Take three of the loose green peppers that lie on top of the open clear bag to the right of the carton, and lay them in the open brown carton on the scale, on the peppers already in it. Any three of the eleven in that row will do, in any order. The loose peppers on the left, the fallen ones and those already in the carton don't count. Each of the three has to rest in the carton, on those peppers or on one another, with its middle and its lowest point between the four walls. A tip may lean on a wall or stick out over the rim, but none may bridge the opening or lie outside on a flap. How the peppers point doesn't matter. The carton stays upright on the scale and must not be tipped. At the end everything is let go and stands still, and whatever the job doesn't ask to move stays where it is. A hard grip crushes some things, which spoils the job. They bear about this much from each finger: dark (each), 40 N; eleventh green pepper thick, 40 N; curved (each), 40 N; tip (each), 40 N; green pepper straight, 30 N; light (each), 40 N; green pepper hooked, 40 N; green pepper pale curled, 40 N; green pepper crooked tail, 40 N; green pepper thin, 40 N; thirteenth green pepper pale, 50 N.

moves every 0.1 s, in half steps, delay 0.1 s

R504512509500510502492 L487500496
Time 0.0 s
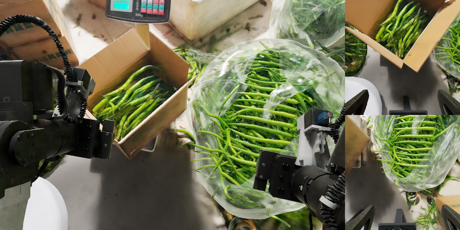C565 R554613274509589544598500479094 L458613294510589544598498482094

R506524517503518504492 L474500493
R511542533503534505488 L448500484
R515550544507546507492 L431500473
R524554556513558505488 L419500463499508496500
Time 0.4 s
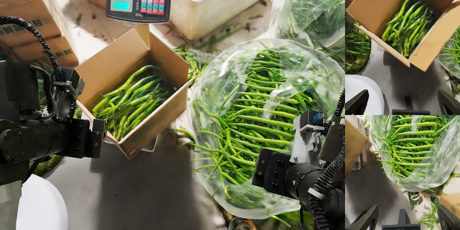C565 R554618276510591541596503472081 L451613293507589545599500486094

R529558564515566505492 L420500455497512496500
R535562571517572505488 L427500453497516495500
R535562574519576504492 L436500458498520492500
R537562574521578502488 L459496469498522492500
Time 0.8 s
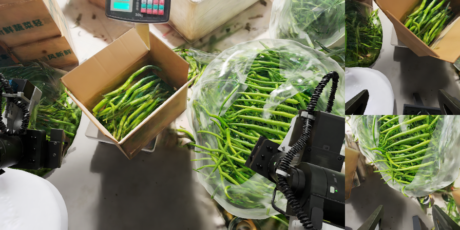C565 R555630283517590539584507447065 L432613288503590544600501490094

R537562572523578502492 L477494478500520492500
R539560570524578499488 L505492487502520491500
R538562568524578497492 L518492490502516491500
R538562568525578495488 L521492492502512489500
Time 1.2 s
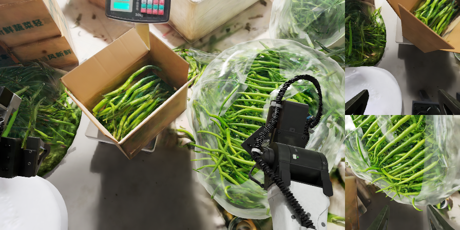C565 R558642293528589536562512422050 L425614285505590544599502485094

R538562566525578495492 L521492494500508490500
R537564562523578493488 L519492494500506490500
R537564560523578491492 L519492494500504490500
R537560560522576489488 L517494494500504492500
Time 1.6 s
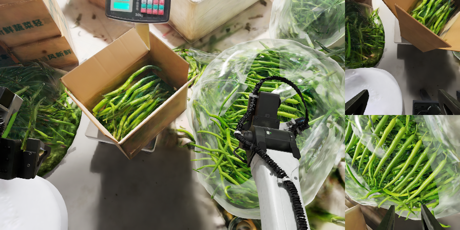C565 R561655302540587529532516407035 L426613285507589544598501482094

R538550566526576487492 L511498496501502494500
R537536564527572484500 L505498497
R534532556523568483500
R529526541519558484500
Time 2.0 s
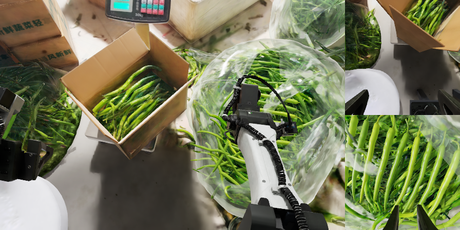C565 R565668311551584519500522402025 L427613285511589544598497481094

R524522528513548485500
R518510507505534487500
R513500495502522489500
R510494488496512491500
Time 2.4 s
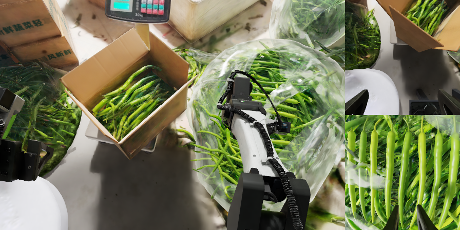C565 R567672318557581516482531407025 L427613284511589544598497481094

R509494486494508491500
R507494486492506491500
R507494486492504491500
R505496487493504493500
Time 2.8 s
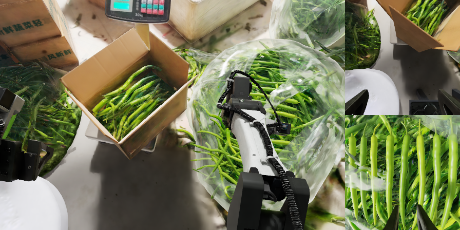C565 R568671318559580515479533408025 L427613284511589544598497481094

R504502489493502495500
R501504494493502497500
R501504496
hold
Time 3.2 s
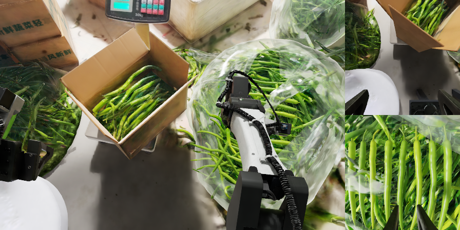C565 R568671317561578512479531407025 L427613284511589544598497481094

hold
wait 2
R516506497498500502500
R533512493494502501500
R549526488488502502500
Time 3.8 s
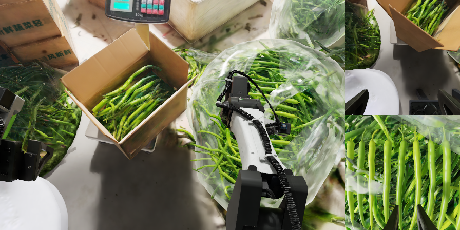C565 R568671317561578511478530407025 L427613284511589544598497481094

R558540484484502503500
R544552483483500506500
R522556485483498506500
R505554493485496507500
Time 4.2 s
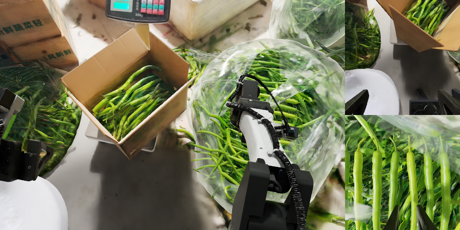C565 R576677313561579503475523406025 L427613284511589544598497481094

R501550496487496507500
R499544496489496506500
R497538496491496506500
R498526498493496505500
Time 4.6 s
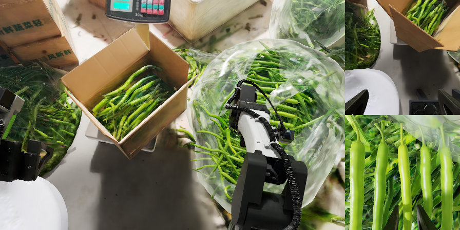C565 R576684312560580498475516405025 L427613284511589544598497481094

R500524498495496505500
R500524498495496505500
R500524498495496505500
R498524498495496505500
R498524498495496505500
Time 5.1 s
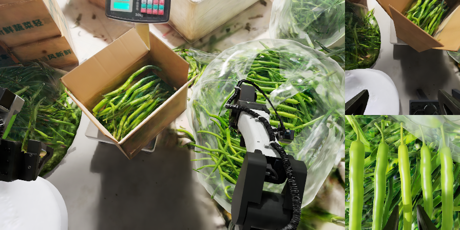C565 R576684312560580497475516404025 L427613284511589544598497481094

R498522498495496505500
R498522498497496505500
R498522498497498505495
R498522498497498505495
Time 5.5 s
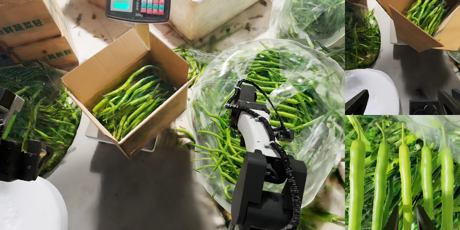C565 R576684312560580497476515404024 L427613284511589544598497481094

R497522496497498507494
R497524495497498507494
R497524495497500507494
R497524495497500507494
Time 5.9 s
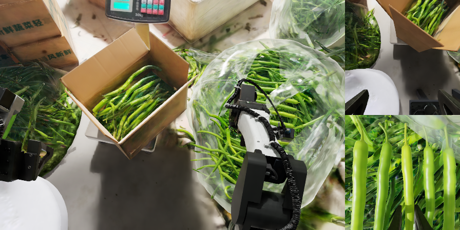C565 R576684313561579498477515404016 L427613284511589544598497481094

R495524493497500507494
R495524493495500507495
R496524493495500507495
R496524491495500507500
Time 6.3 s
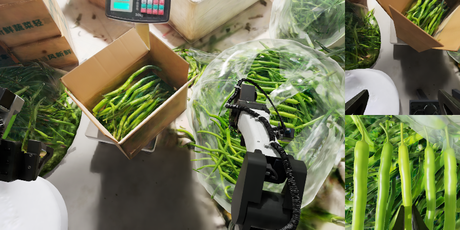C565 R576684313561579498477516404009 L427613284511589544598497481094

R494526491495500507500
R494526491495500507500
R496524491495500507500
R494524491495500507500
R490508490495500507500
R484492489495500507500
R475464489495500507500
R467438488495500507500
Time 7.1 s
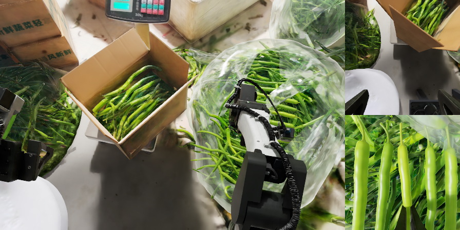C565 R576684313561580498477515404006 L427613284511589544598497481094

R457404488499498506500
R450372496505496503500
R435340503515490501500
R427310511523484502500
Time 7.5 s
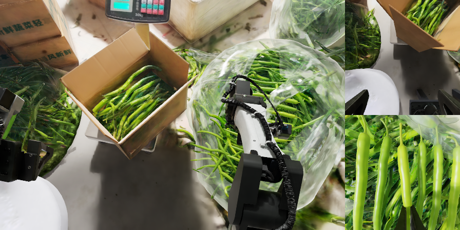C565 R570679312558581495480508402006 L427613284511589544598497481094

R415298515531476504500
R409302516534470505500
R407314513532466506500
R407322513532462508500
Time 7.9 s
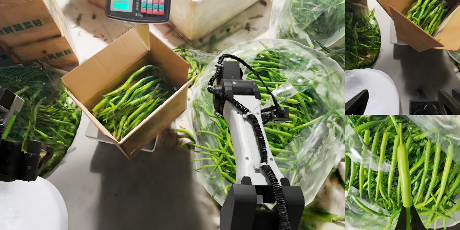C565 R557655317556582512492520402006 L427613284511589544598497481094

R405326515532460508500
R403324513533460510500
R395328517535458511500
R387336517535456511500
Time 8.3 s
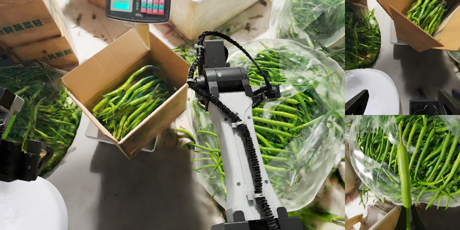C565 R544638323550581531508531405006 L427613284511589544598497481094

R375356517535456511500
R365368521535454511500
R357396529535454511500
R355422537533456512500
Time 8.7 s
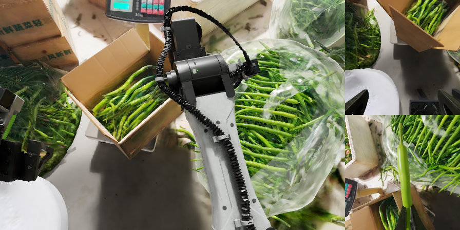C565 R521618329534577554529546416006 L427613284511589544598497481094

R351454552531458512500
R346466568535458513500
R342472575538458517500
R338466575540458518500
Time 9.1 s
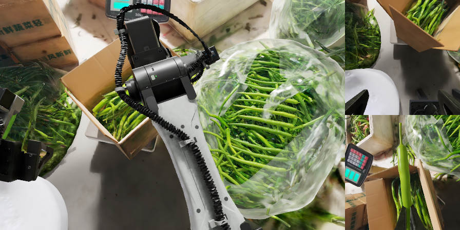C565 R498617334519574565545553428006 L427613284511589544598497481094

R344480574536460517500
R349496573531462514500
R380528561520468506500
R408554551510474498500
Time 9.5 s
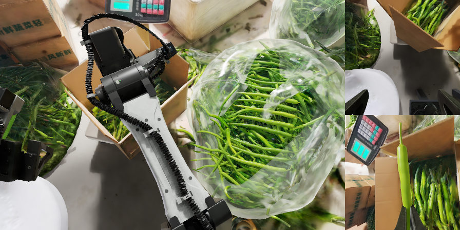C565 R476627343504570571556557440006 L427613284511589544598497481094

R444568538502482491507
R465574529499488486500
R476564523499492486500
R480558522499496484500
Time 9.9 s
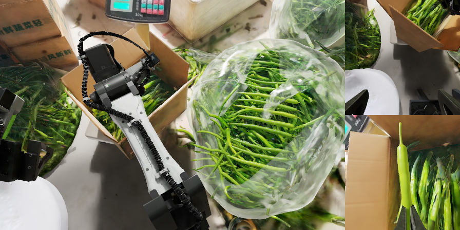C565 R469647346504577564566546440006 L427613284511589544598497481094

R484544522503498485500
R487532519504498487500
R494512511506500489500
R496498511506500491500
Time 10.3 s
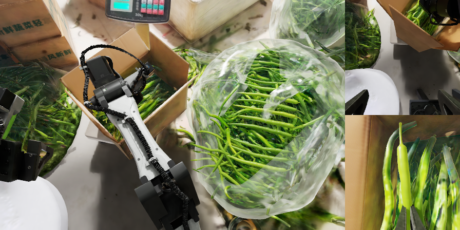C565 R467661348510580559571536439006 L427613284511589544598497481094

R498496509507500493500
R498496509505500495500
R500494508505502497500
R499494506505502497500
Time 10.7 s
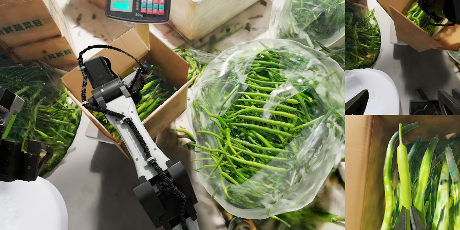C565 R467662348512579560572535440006 L427613284511589544598497481094

R499494506506502499500
R499494506
R499494506
R499494506
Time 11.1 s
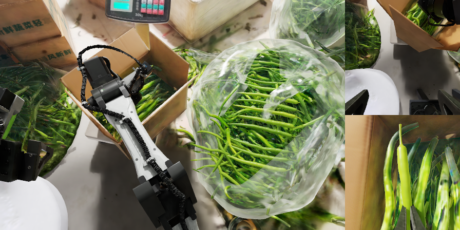C565 R467662348512579560572534440006 L427613284511589544598497481094

R499496506
R499496506
R497496507
R499496504
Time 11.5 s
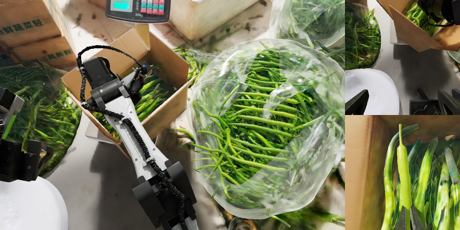C565 R467661348513578561572534440006 L427613284511589544598497481094

R499496504
R498498502
R498496502
R498496500
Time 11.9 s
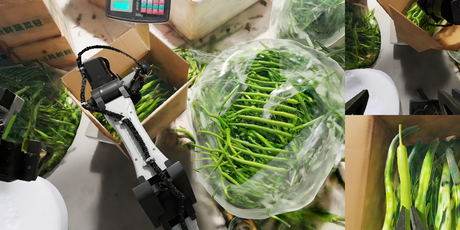C565 R467662349513578561572535440006 L427613284511589544598497481094

hold
R498496500
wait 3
R500498500500498500519
R500498500500498500519
R500498498500498500511
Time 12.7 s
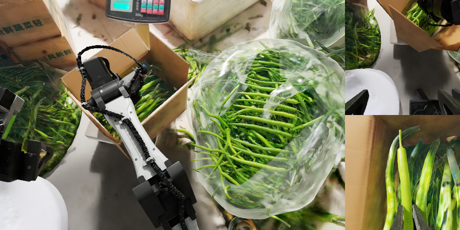C565 R467661349513577562572536440019 L427613284511589544598497481094

R501502494
R501500494
R503498493
R502476489498502502500
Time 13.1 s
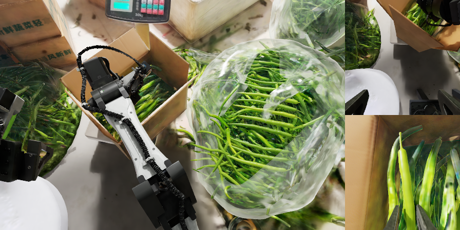C565 R466662350512577563572537441024 L427613284511589544598497481094

R503456485502504508500
R502424481507506513500
R504394477512510520500
R502354469520514527500
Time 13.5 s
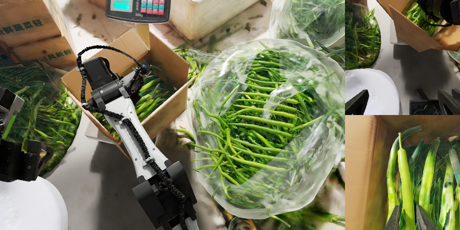C565 R467661349512577562571537440024 L427613284511589544598497481094

R500322467527516533500
R509300464533522534500
R522298457533526534500
R563330447526538525500
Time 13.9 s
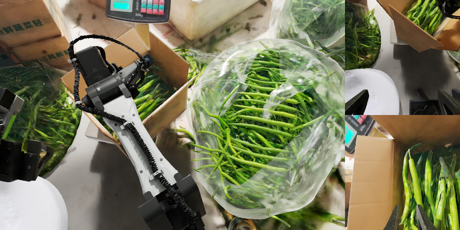C565 R467640346508571570562552440024 L427613284511589544598497481094

R603358443516546517500
R641406439501552506500
R665444440491556498500
R682478441485558495500
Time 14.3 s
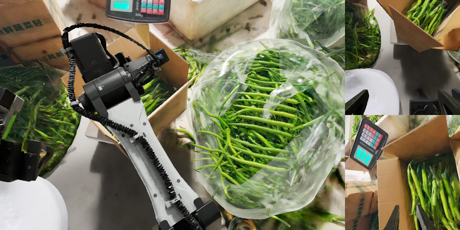C565 R475624340513567573549560436024 L427613284511589544598497481094

R683496437480556494500
R672512433480552494500
R662516433485550495500
R652528435489546494500
